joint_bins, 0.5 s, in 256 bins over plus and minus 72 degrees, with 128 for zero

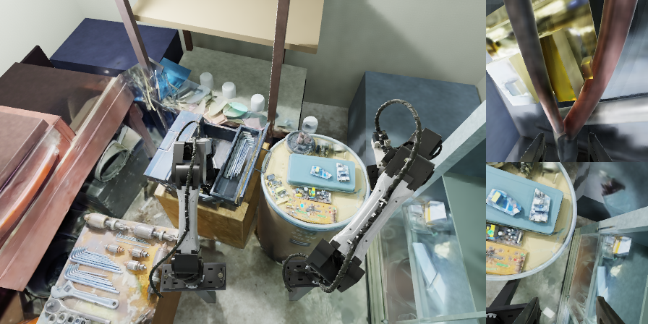R joints -44 70 91 -84 -8 -47, 191 -352 437, 42 -21 -89, 3 -97 24, 47. L joints -3 146 96 -57 5 -73, 370 165 29, -30 -7 -95, 90 -34 -26, 37. Camera -184 31 1135, 53 0 -85, -3 -100 -1

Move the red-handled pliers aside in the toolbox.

128 128 128 128 128 128 131 128 128 128 128 128 128 0
